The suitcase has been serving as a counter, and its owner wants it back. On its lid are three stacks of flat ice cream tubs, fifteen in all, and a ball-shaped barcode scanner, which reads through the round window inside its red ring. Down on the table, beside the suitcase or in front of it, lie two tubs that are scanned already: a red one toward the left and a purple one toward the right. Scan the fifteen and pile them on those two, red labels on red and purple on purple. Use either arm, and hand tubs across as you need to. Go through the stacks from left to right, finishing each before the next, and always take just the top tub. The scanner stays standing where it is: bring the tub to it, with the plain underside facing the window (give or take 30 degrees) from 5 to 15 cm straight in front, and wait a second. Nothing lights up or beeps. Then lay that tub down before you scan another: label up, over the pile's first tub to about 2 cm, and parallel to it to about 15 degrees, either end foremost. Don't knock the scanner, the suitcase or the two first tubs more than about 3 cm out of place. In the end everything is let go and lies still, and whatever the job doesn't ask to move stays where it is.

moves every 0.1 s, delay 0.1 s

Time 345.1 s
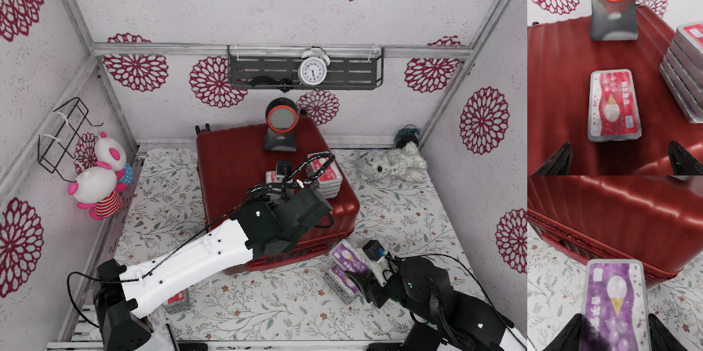C551 R562678325449555566576492565059 L517651355503556583600502495087

R501541504493503504490 L495492508504497499500
R499531505497503504490 L496492508504497499500
R498522505499502503490 L496493507503498499500
R498518504 L498495504
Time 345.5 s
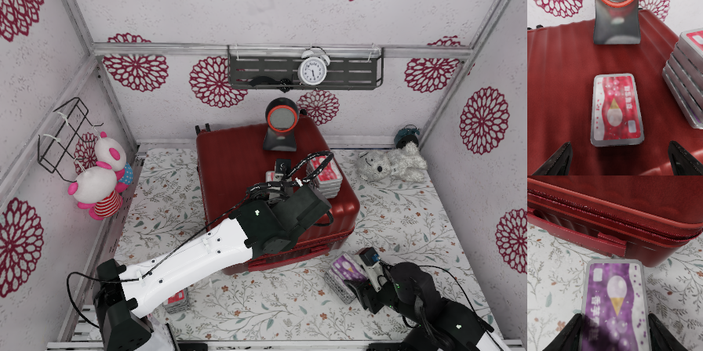C551 R564693325452562563579499561059 L516650356502555584600501497087

R498514503500500501490 L499497502
R497512501
R497510500
R497509499499499500490
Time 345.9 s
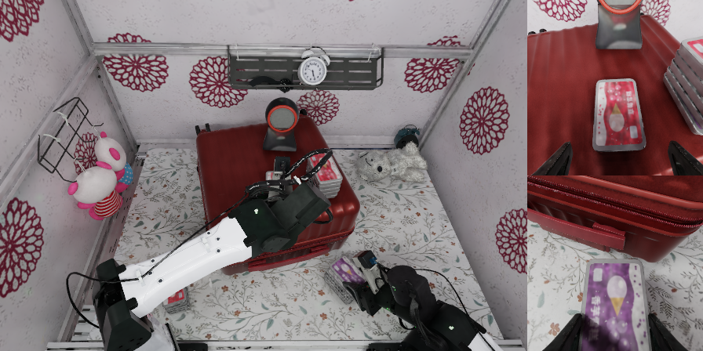C551 R565698325453562563580500560059 L516649357501553585600501497087

R498506499
R497504500
R497503500
R497504500
R497504499
R497504499
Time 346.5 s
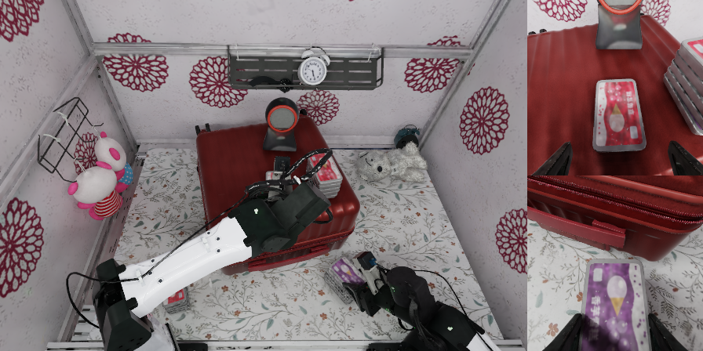C551 R565699325453561563580500560059 L516649357501553585600501497087

R498504499
R499503500
hold
hold
